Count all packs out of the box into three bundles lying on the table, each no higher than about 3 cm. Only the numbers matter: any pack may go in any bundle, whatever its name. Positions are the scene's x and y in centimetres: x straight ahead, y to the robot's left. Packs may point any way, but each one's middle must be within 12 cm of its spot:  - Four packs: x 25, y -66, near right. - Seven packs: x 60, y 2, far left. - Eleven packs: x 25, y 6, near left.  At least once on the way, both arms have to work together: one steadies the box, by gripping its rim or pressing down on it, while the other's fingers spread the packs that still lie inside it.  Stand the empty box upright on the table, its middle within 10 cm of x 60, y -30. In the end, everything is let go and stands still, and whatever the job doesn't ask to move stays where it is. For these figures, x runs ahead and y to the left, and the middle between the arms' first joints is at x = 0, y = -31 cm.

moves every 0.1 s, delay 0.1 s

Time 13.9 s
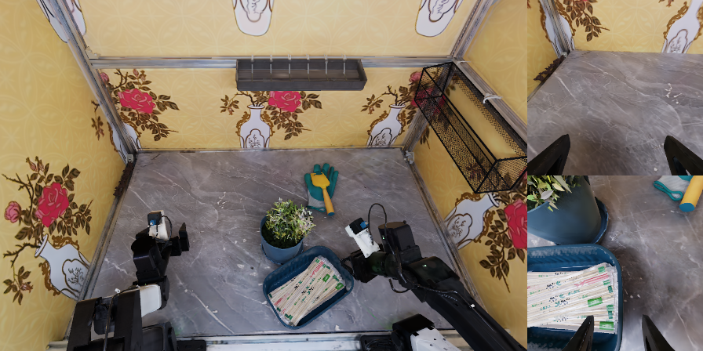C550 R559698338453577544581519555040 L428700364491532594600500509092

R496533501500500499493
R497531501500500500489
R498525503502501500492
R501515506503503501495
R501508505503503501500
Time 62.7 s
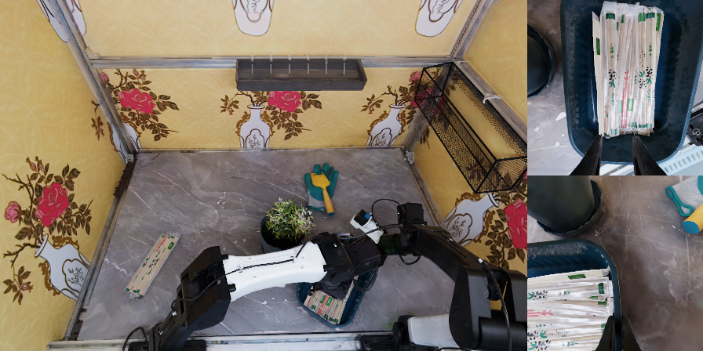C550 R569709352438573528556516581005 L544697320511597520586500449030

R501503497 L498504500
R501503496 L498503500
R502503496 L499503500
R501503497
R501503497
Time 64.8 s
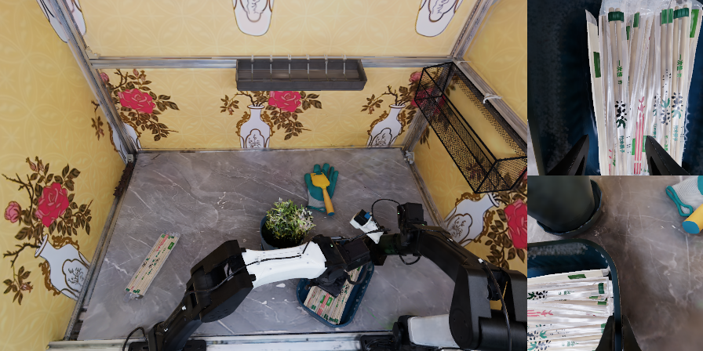C550 R569709352438573528556516581005 L545713328511597519584501446055

R501503497
R501503496
R501503496
R501503496
R501503496
R501503496 L500505500
R502503496 L499512498
R502503496 L499518498
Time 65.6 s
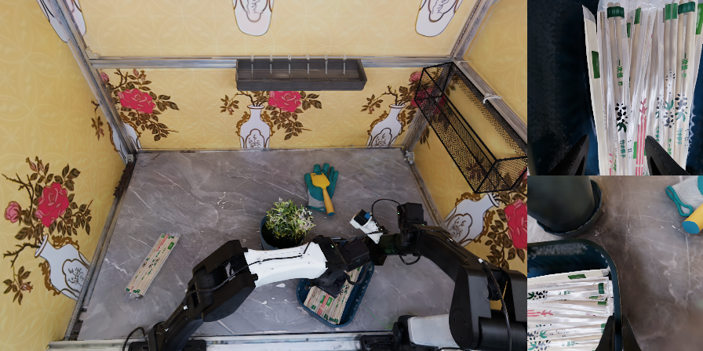C550 R569709352438573528556516581005 L545715328511598519584501445055

R501503497 L498521497
R501503496 L501514498
R501503496 L501508499
R501503497 L499505499
R501503496 L498504498
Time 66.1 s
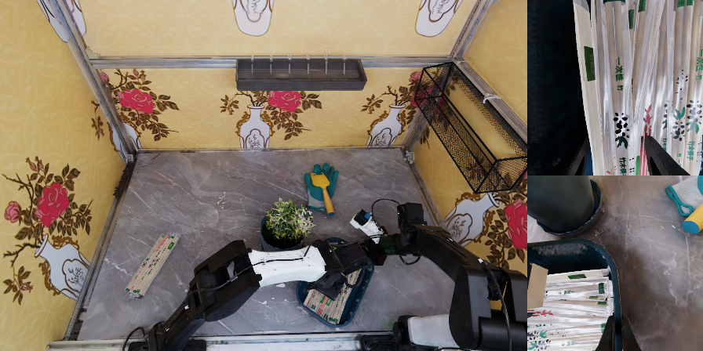C550 R569709352438573528556516581005 L545719328512597519584500445055

R501503497 L498503498
R501503497 L497504498
R502503497 L497503498
R501503496 L497503498
R501503496 L497502498
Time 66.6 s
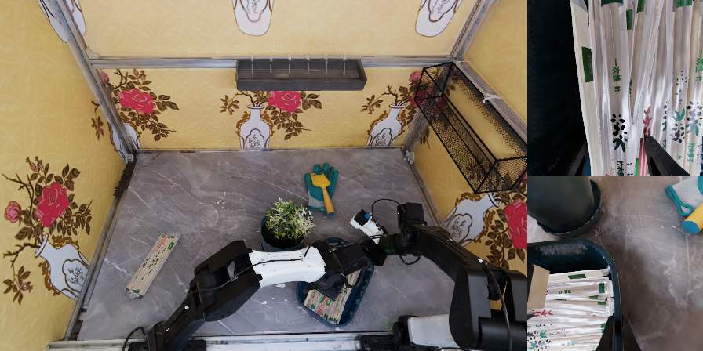C550 R569709352438573528556516581005 L546720328513597519584500445055

R501503497 L496501499
R501503496 L496501500
R501503497 L496501500
R501503496 L497501500
R501503496 L498501500
R501503496
R501503496 L498500500
R501503497 L498500500
R501503496
R501503496 L498500501
R501503497
R501503496 L497500502500500501491
R501503497 L496499503501500503491
R501503497 L496500503501500502485
R501503496 L497499503501500502490
R501503496 L499500503500500501487
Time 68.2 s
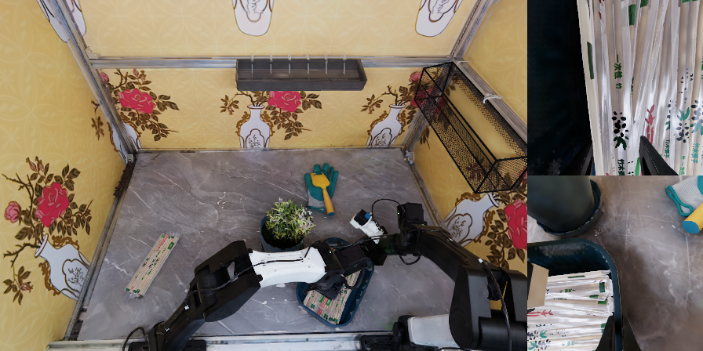C550 R569709352438573528556516581005 L545720328511597520584501446040

R501503497 L499500503500500501492
R501503496 L499500503500501501486
R501503496 L501500502499501500490
R501503497 L503500502499501499484
R501503497 L504500501499501499486
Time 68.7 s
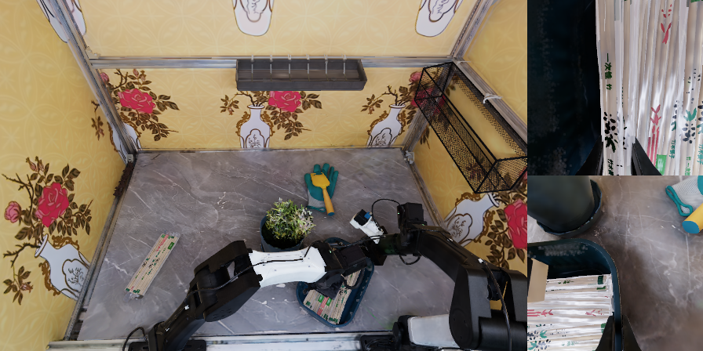C550 R569709352438573528556516581005 L544720329509597521584504446024

R501503497 L504500501499501499487
R501503496 L504500501499501499487
R502503496 L504500501
R501503497 L503500500
R501503497 L503500499
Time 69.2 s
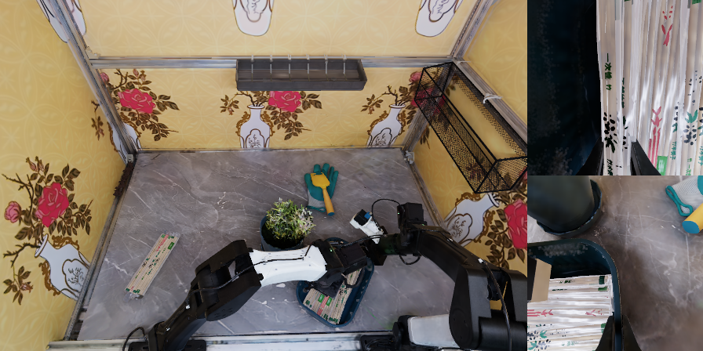C550 R569709352438573528556516581005 L544720329508598520584504445023

R501503496 L502500499
R501503496 L502500499
R501503497 L502500499
R502503497
R501503496
R501503496
R501503496
R501503497
R501503496 L503489501501500497490
R502503497 L505478501502500494490
R501503496 L506467502503500492490
R501503496 L508457502504500489490
R501503496 L508453503505500488490
R501503496 L508451503505499488490
R501503496 L503449501504499492490
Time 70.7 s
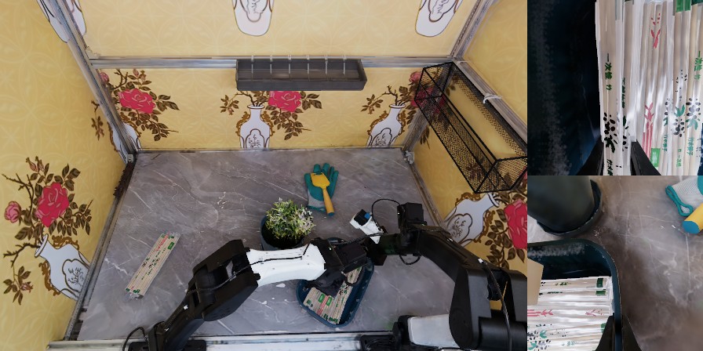C550 R569709352438573528556516581005 L545718329511597519583501445023

R501503496 L499449498502499496490
R501503497 L495448495501499499490
R501503496 L492447493500499501490
R501503496 L489454492
R501503496 L488459492500498502490
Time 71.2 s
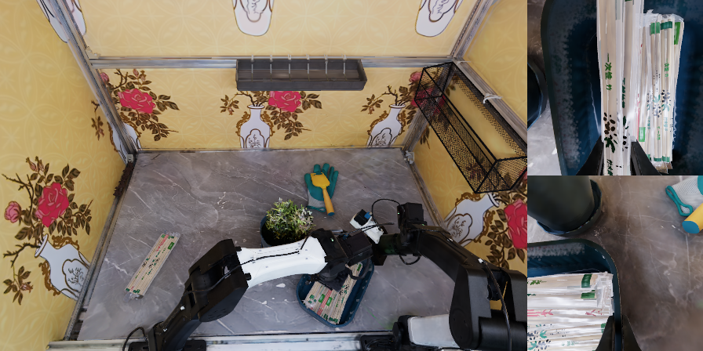C550 R569709352438573528556516581005 L546708329513597519583500444023

R501503497 L489469494
R501503497 L493472496
R501503496 L495477497501498498490
R501503496 L497479497502498497490
R501503497 L499479498502498496490
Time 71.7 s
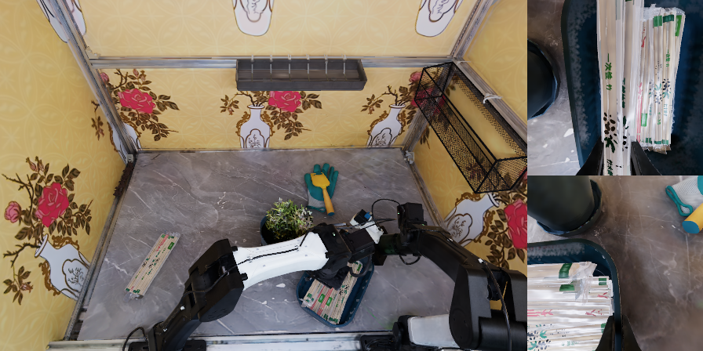C550 R569709352438573528556516581005 L543702327508598517583503444023

R501503496 L500479499503498496490
R501503496 L500479499503498496490
R501503496 L501480499503499496490
R501503496 L501485500502499496490
R501503497 L500493502
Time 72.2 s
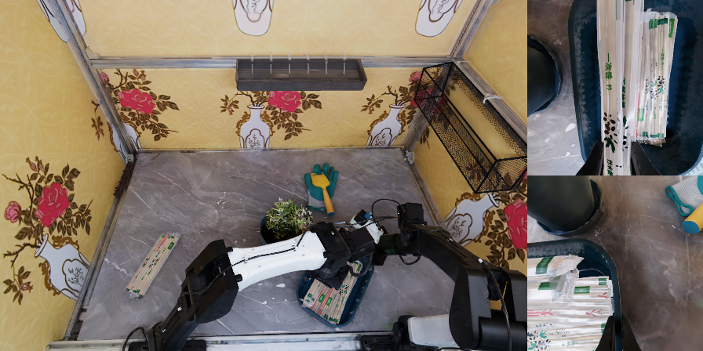C550 R569709352438573528556516581005 L543698327510598518584501445023

R501503496 L499500503
R501503496 L499505502
R501503496 L500505502
R501503496 L500505502
R501503496 L500505502
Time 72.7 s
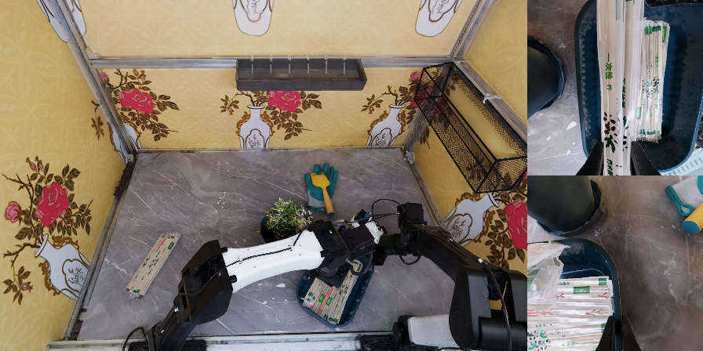C550 R569709352438573528556516581005 L543696327512597519584500446023

R501503497 L500505501
R501503496 L500505500
R501503496 L500505500
R501503496 L500505500
R501503496 L500505500
R501503496 L497498495
R501503496 L493492491
R501503496 L480483476500505502490
R501503496 L467474461500510502490
R501503496 L451464447500515500490
R501503496 L444455443501518497490
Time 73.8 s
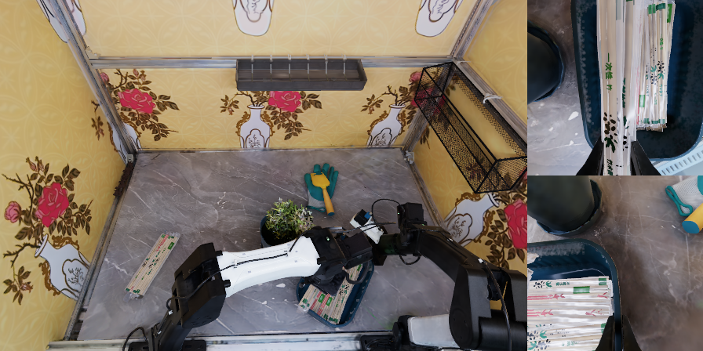C550 R569709352438573528556516581005 L537695320509598518581503442023

R501503496 L432461455501515497490
R501503496 L424471467500511498490
R501503496 L416486485499505501490
R501503496 L413494496499501502490
R501503496 L412500507499498502490
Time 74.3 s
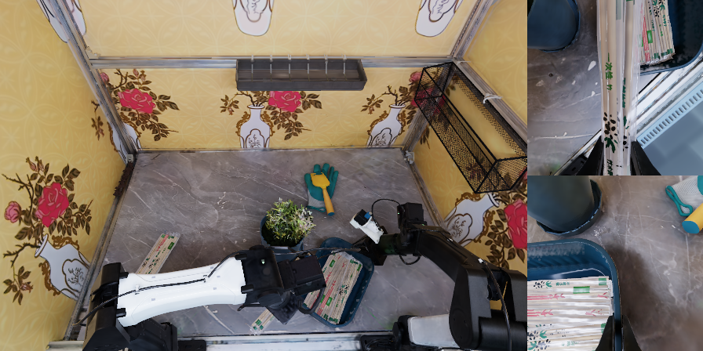C550 R569709352438573528556516581005 L510683305516597518573501431023

R501503496 L413504512498498501490
R501503496 L416511516498498501490
R501503496 L419516517497499501490
R501503496 L424523519497497501490
R501503497 L429526521497496501490
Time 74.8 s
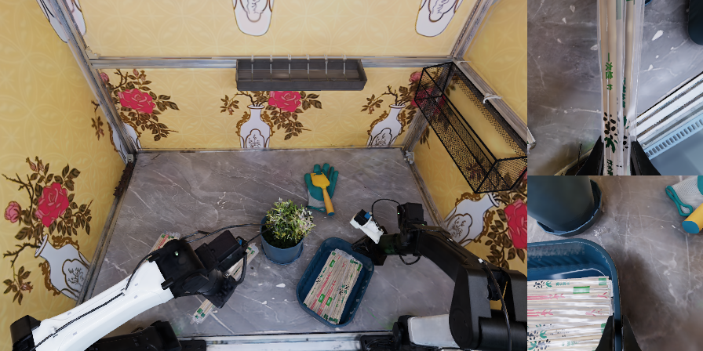C550 R569709352438573528556516581005 L474687313513597521583502444023

R501503496 L436531524498497500490
R501503496 L443532530499499498490
R501503496 L449532536502501496490
R501503496 L452532542504501496490
R501503497 L460531541506502496490
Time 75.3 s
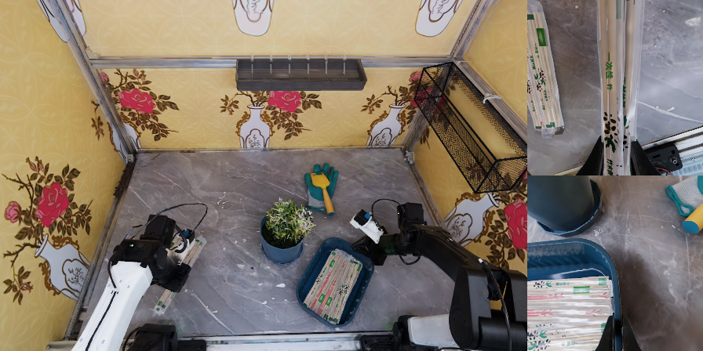C550 R569709352438573528556516581005 L442700323505598517594501466023

R501503496 L466528540508501497490
R501503496 L477526534508502497490
R501503496 L483523529509502497490
R501503496 L490525522508503497490
R501503496 L495526517507503497490
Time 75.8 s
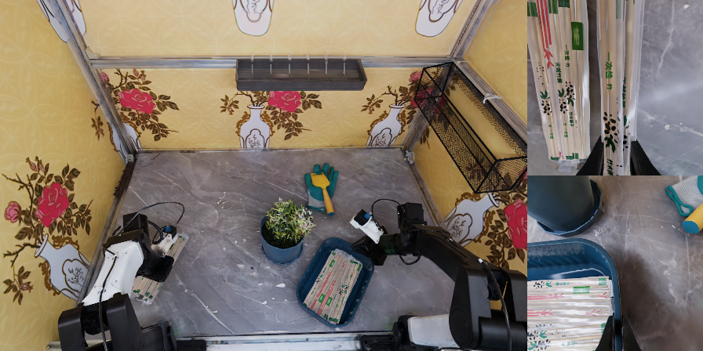C550 R569709352438573528556516581005 L428714332505599516596500471023

R501503496 L500522514506504497490
R501503496 L502518513506503497490
R501503496 L503510511506503497490
R501503496 L503503509505502497490
R501503496 L504500506504502497490
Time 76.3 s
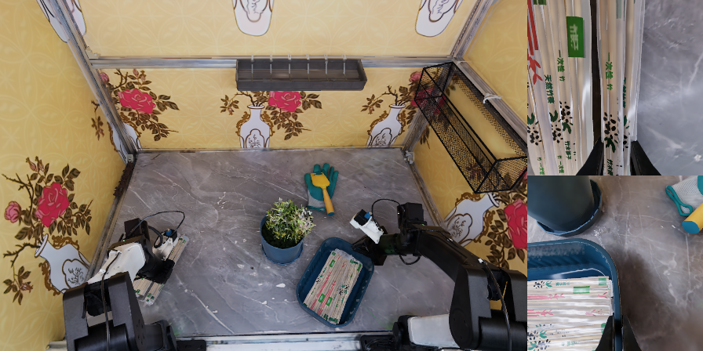C550 R569709352438573528556516581005 L426723334505598518595501470023

R501503496 L504500504503502497490
R501503496 L505500502502502496490
R501503496 L505500501502502496490
R501503496 L505500501502502496490
R501503496 L505500501501501497514
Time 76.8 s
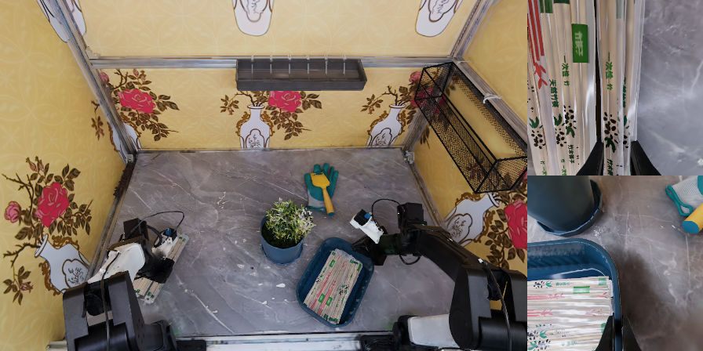C550 R569709352438573528556516581005 L426723335505598520595502470023

R501503496 L505500502501501498511
R501503496 L503492505505501500508
R501503496 L499484507508500502500
R501503496 L496470511514499505500
R501503496 L494459514519499507500
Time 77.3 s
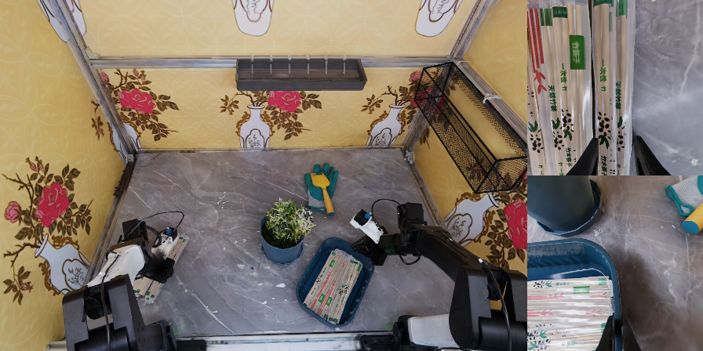C550 R569709352438573528556516581005 L427722336508597524595500468034

R501503496 L501463507513500506500
R501503496 L509472499506500504500
R501503496 L524472487498501502500
R501503496 L535463480495501501500
R501503496 L545450474495501501500
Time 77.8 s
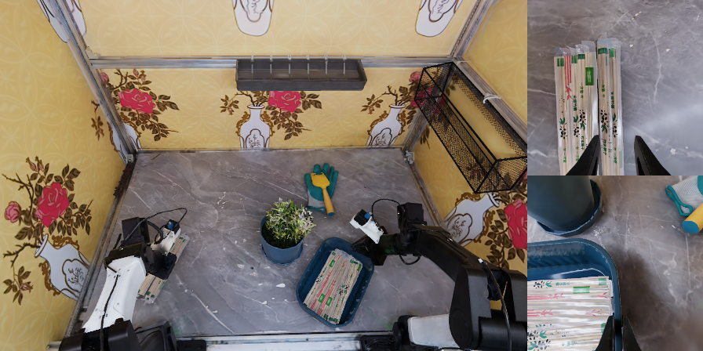C550 R569709352438573528556516581005 L433709339505592539593510464034

R501503496 L550445468494499502500
R501503496 L555454460491498502494
R501503496 L556464455489495502494
R501503496 L555475454489493503490
R501503496 L555481456491491504492
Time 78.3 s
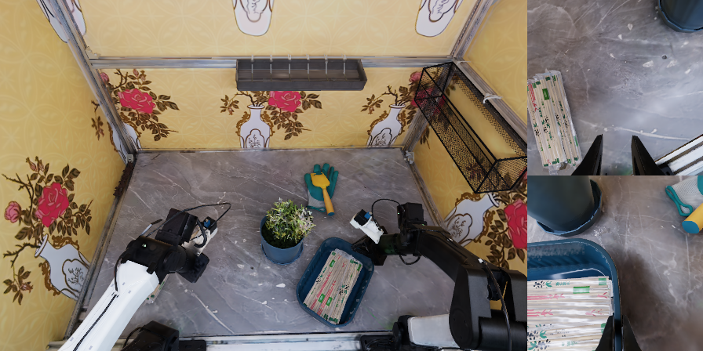C550 R569709352438573528556516581005 L462690328515593533584505447027

R501503496 L555484462493490505488
R501503496 L557486468495489505492
R501503496 L561487477497490503491
R501503496 L566487483499492501494
R501503496 L570489492501492500491
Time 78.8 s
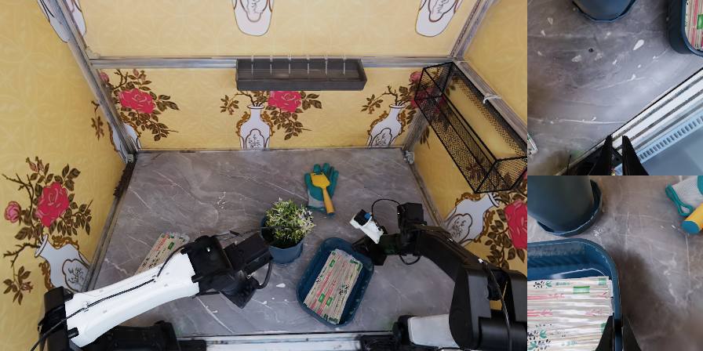C550 R569709352438573528556516581005 L492687311513598518580501439008

R501503496 L575492499502493500495
R501503496 L578500511503492500500
R501503496 L579505519504492499500
R501503496 L578510529505492498500
R501503496 L576513534506494499500
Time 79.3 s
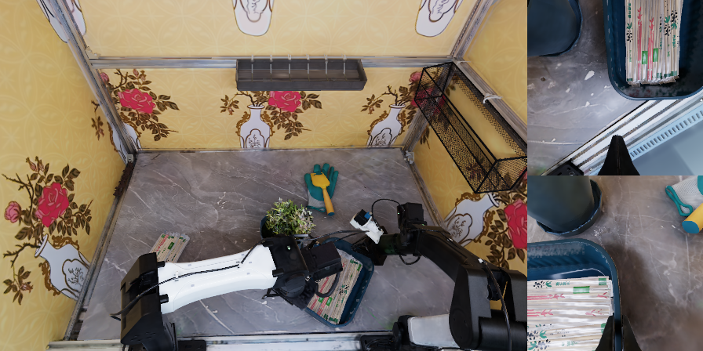C550 R569709352438573528556516581005 L524689312511598514581499442000

R501503496 L569516534506495499500
R501503496 L562519534505495500500
R501503496 L540530525503495498500
R501503496 L523539520500495495500
R501503496 L505544513498496494500
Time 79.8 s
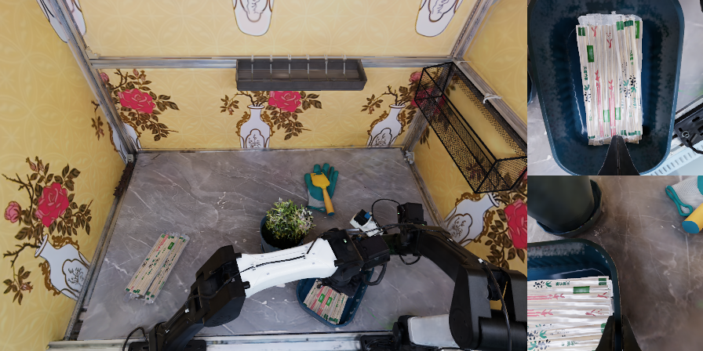C550 R569709352438573528556516581005 L551698321514598515582497443000

R501503496 L504543511498496492500
R501503497 L508530509500497490500
R501503496 L512516509502498489500
R501503496 L514500509504498491500
R501503496 L512491510505498493500
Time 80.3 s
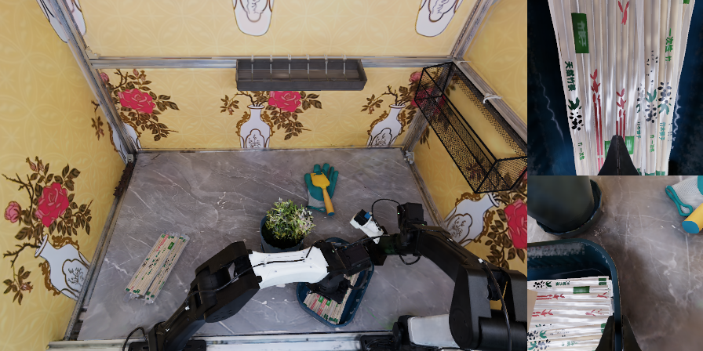C550 R569709352438573528556516581005 L548718322516598508583490446000

R501503496 L508488510505498495500
R501503496 L504489509504498497500
R501503496 L502490508504497498500
R501503496 L500490508504497499500
R501503496 L500490507504498499500
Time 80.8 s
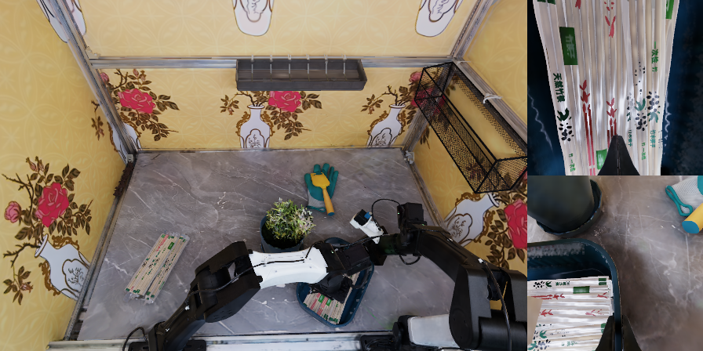C550 R569709352438573528556516581005 L551719322522597508583486445000

R501503496 L500490507504498499500
R501503496 L500491506503498499500
R501503496 L501492504
R501503496 L501495502
R501503496 L501498501
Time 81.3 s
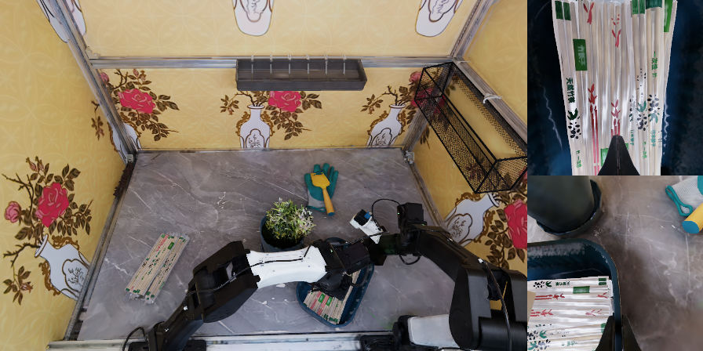C550 R569709352438573528556516581005 L551717324522597511583487446000

R501503496
R501503496
R501503496
R501503496
R501503496 L499501499
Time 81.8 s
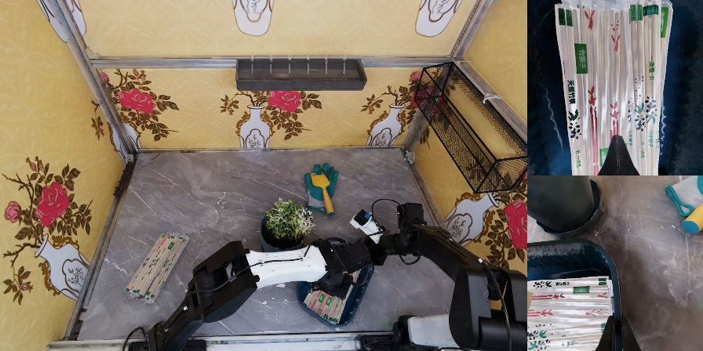C550 R569709352438573528556516581005 L552716325523597512584487447000

R501503496 L499501499
R501503496
R501503496
R501503496
R501503496 L500507498499501500500
R501503496 L501512497499502500500
R501503496 L501517497
R501503496 L500521497
R501503496 L499521496
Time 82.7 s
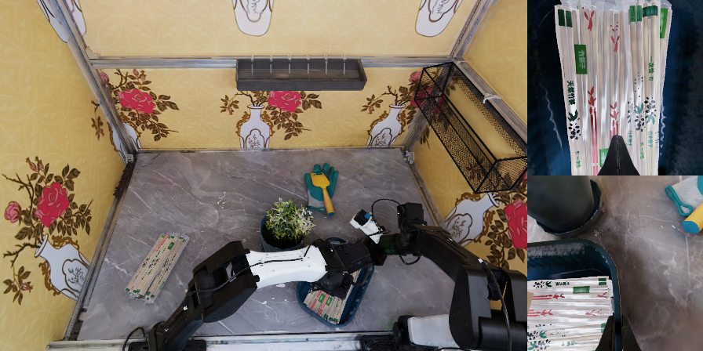C550 R569709352438573528556516581005 L552716325523597512583487447000

R501503496 L499518496
R501503496 L500515497
R501503496 L499515496
R501503496 L499516496
R501503496 L498516496
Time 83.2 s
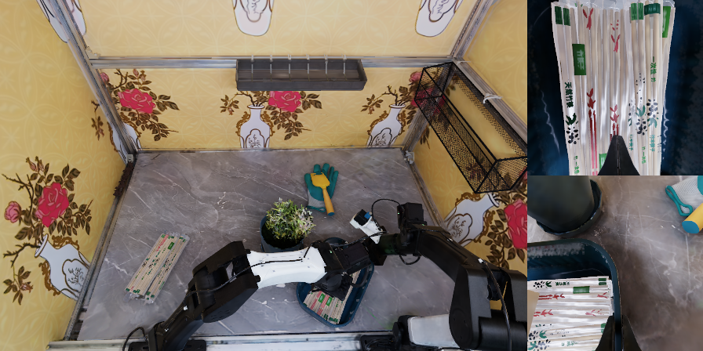C550 R569709352438573528556516581005 L552717325524596513583487446000

R501503496 L498514496498502502500
R501503496 L498512497
R501503496 L499510498
R501503496 L499507498
R501503496 L499504499
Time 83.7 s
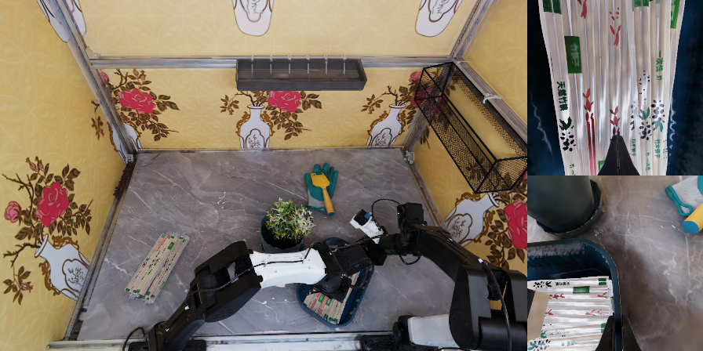C550 R569709352438573528556516581005 L552720324523597511583486446000

R501503496 L499504499
R501503496 L499504499
R501503496 L499504499
R501503496 L499504499
R501503496 L499504499
R501503496 L499503499
R501503496 L499503499
R501503496 L499503499
R501503496 L498503500
R501503496 L498503500
R501503497 L498503500
R501503497 L499503499
R501503497 L499503499
R501503496 L498503499
R501503496 L498502500
R501503497 L498502500500500501514
R502503497 L499502500500499501509
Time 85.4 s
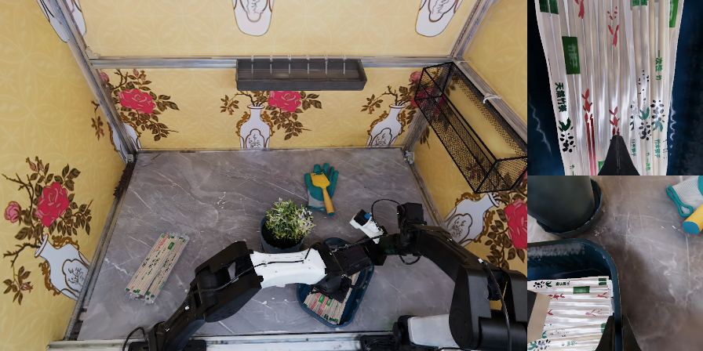C550 R569709352438573528556516582005 L552720324524597511582486445002

R501503496 L498502501500499501512
R501503497 L495503504
R501503496 L495502504501499502511
R501503497 L494502505501499503508
R501503496 L493503506502498504511
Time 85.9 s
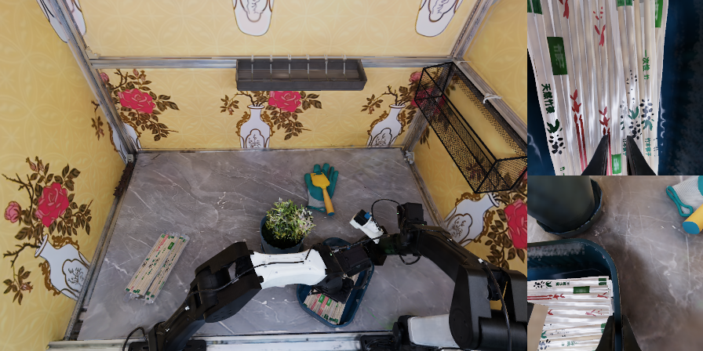C550 R569709352438573528556516582005 L554720323526596509581483444018

R501503497 L492503507502498504508
R501503497 L491503508502498505500
R502503496 L489503509503498505500
R501503496 L489503509503498505500
R501503496 L489503509503498505500
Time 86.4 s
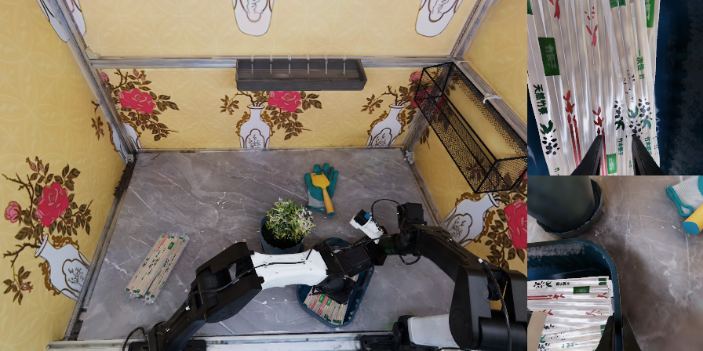C550 R569709352438573528556516582005 L555720322527596508581482444029

R501503496 L489503509503497505500
R501503497 L489503509503498505500
R501503496 L489503509503497505500
R501503496 L489504508503498505500
R502503497 L489503509503497505500
R502503497 L489503509503497505500
R501503496 L489503509503497505500
R501503496 L489503509503497505500
R501503496 L489504509503497505500
R501503497 L489503509503497505500
R502503497 L489503510504497505500
R501503496 L489503511505497506500
R501503497 L489503511506497506500
R501503496 L488503512506497506500
R501503496 L488503513507497506500
R501503497 L488503512506497506500
R501503497 L488503512506497506500
R502503496 L488503512506497506500
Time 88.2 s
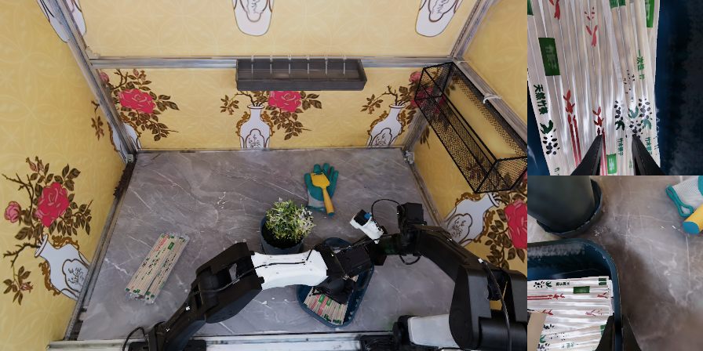C550 R569709352438573528556516582005 L555720322527596509581482444029

R502503496 L488503512506497506500
R501503496 L488503512506497506500
R501503496 L488503512506497506500
R501503496 L488503512506497505500
R501503496 L488503512505497505500
R501503496 L488503512505497505500
R501503497 L488503512505497505500
R501503497 L488503512505497505500
R502503496 L488503512505497505500
R502503497 L488503512505497505500
R501503497 L488500510504497505500
R501503496 L488498508503497505500
R501503496 L489495508503498504500
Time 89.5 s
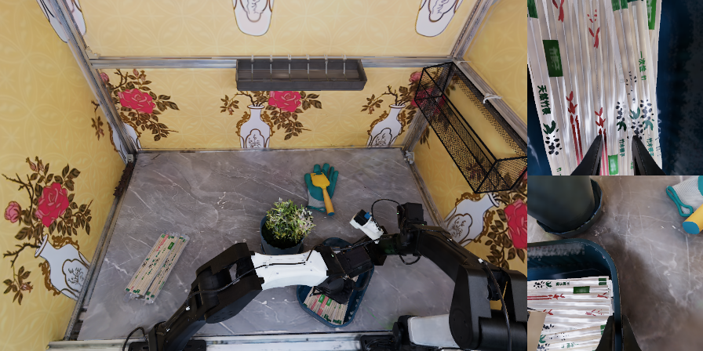C550 R569709352438573528556516582005 L555720323526596510581484444029

R501503497 L491492507503498502500
R502503497 L494488505
R501503496 L494485505502498500500
R501503496 L495482505502498499500
R501503496 L495479505503498498500
R502503497 L496476505503499498500
R502503497 L496473505503499497500
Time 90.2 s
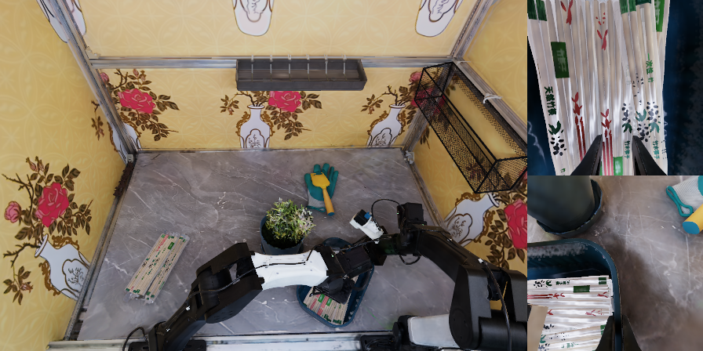C550 R569709352438573528556516582005 L554720324525596512582486444029

R501503497 L497470505503499496500
R501503496 L498467505503499495500
R501503496 L499463504503499494500
R502503497 L500459504503499493500
R501503496 L501455503503499491500
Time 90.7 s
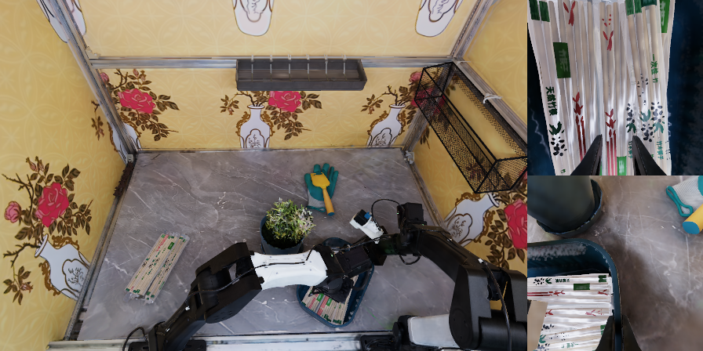C550 R569709352438573528556516582005 L553720324524596514582488444029

R501503496 L503451502503499490500
R501503496 L506452502503500489500
R502503496 L510453501503500489500
R501503497 L510456501502500489500
R501503496 L510459501502500489500
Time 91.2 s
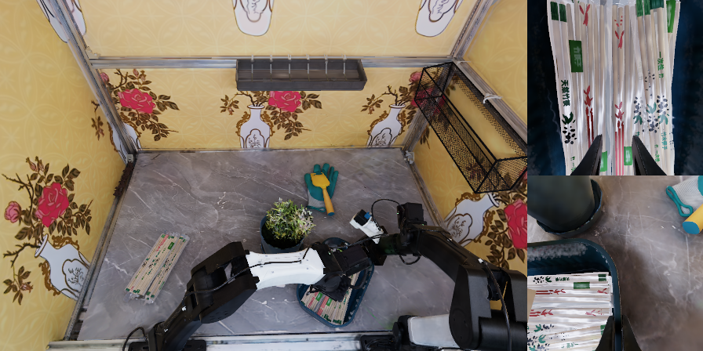C550 R569709352438573528556516582005 L551718325522596515583489445029

R501503496 L511458501502500489500
R501503497 L511458501502500489500
R501503496 L511461501502500490500
R502503496 L510468501501500491500
R502503497 L508478500501500493500
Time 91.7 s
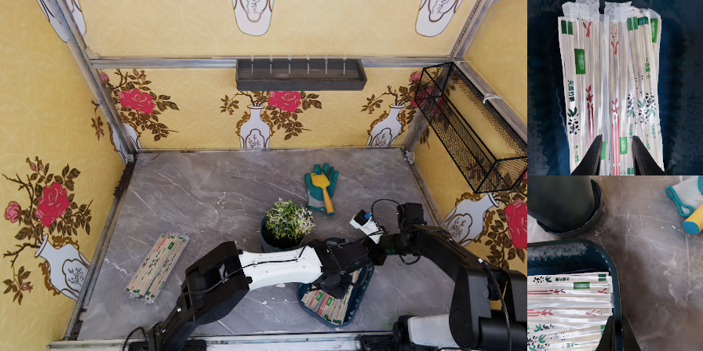C550 R569709352438573528556516582005 L552711325527595517582486445029

R501503497 L505490499500500496500
R501503496 L503499499
R501503496 L502502499
R501503496 L502502500
R501503496 L502502500
